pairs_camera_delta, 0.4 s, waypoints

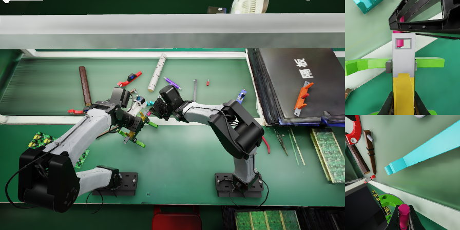R -104 -20 795, -72 6 69, 58 60 55, 14. L -155 46 741, 31 26 91, 85 36 -39, 26. Camera 773, -2 -38 -92

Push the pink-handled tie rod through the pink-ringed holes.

R: position x=-5 y=+13 z=-7 rotation rx=-0.4 ry=+1.0 rz=+0.3 grip=-14 | L: position x=+2 y=-1 z=+0 rotation rx=+0.3 ry=+0.5 rz=+0.2 grip=-26
